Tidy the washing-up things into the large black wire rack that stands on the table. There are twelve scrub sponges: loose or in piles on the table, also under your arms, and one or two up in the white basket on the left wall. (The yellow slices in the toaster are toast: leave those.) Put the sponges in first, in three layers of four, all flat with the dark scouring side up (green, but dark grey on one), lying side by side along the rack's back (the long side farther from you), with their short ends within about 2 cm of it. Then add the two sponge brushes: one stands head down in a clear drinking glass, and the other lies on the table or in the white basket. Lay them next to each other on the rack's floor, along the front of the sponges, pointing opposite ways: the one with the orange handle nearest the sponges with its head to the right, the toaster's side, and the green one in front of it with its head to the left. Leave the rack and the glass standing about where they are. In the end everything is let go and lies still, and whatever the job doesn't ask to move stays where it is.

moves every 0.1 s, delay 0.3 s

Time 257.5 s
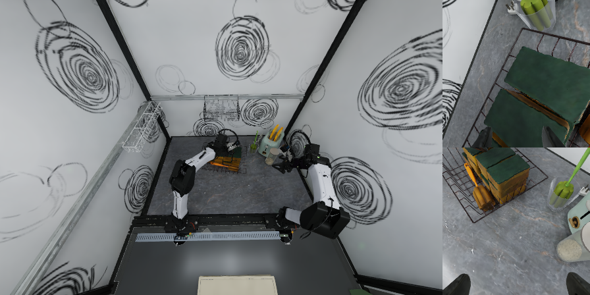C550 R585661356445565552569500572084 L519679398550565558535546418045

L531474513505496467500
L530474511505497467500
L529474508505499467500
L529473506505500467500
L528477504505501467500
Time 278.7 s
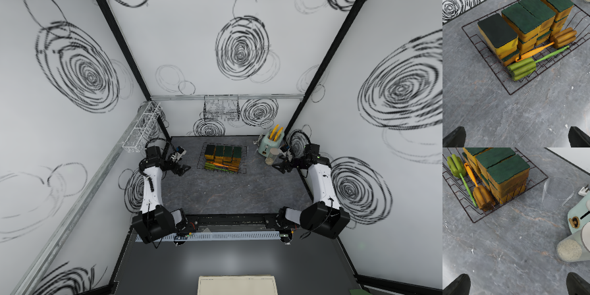C550 R585661356445565552569500572084 L445662355553565554571500430091

hold
hold
hold
hold
hold
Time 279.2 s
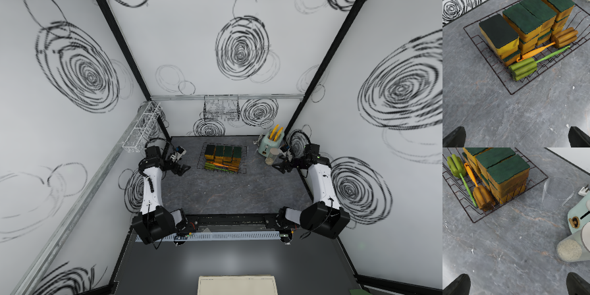C550 R585661356445565552569500572084 L445661355553565554571501430091

hold
hold
hold
hold
hold
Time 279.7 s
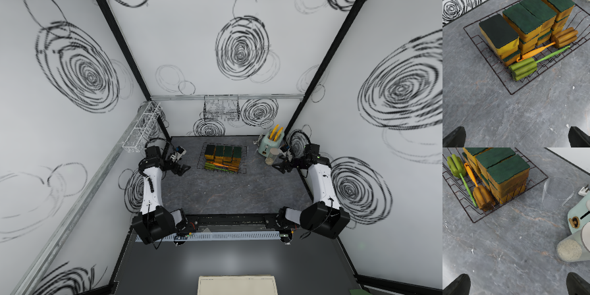C550 R585661356445565552569500572084 L445661355553565554571501430091

hold
hold
hold
hold
hold
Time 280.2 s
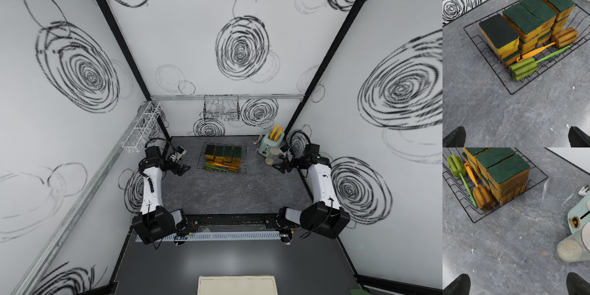C550 R585661356445565552569500572084 L445661355553565554571501430091

done
